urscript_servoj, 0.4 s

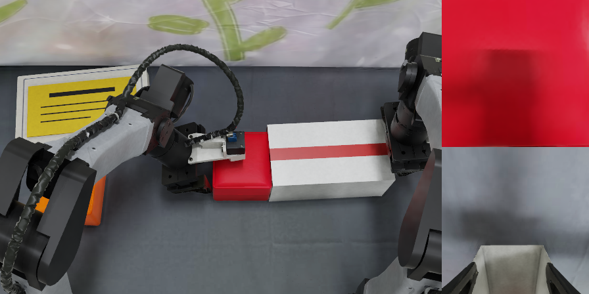R joints -15 98 66 -57 6 75, 286 -323 74, -1 -11 -99, -100 0 1, 74. L joints -26 106 61 -35 27 62, 277 7 35, -6 -47 -88, -100 2 6, 65. Camera -61 -6 954, 39 -2 -92, -4 -100 0
servoj([-0.2554, 1.7087, 1.1537, -0.9975, 0.1086, 1.3129]) # right
rq_move(52) # right
servoj([-0.4586, 1.8456, 1.0621, -0.6108, 0.4691, 1.0743]) # left
rq_move(78) # left

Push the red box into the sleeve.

servoj([-0.2619, 1.7084, 1.1509, -1.0004, 0.0816, 1.3079]) # right
rq_move(51) # right
servoj([-0.4381, 1.8322, 1.0570, -0.5815, 0.4747, 1.0944]) # left
rq_move(77) # left
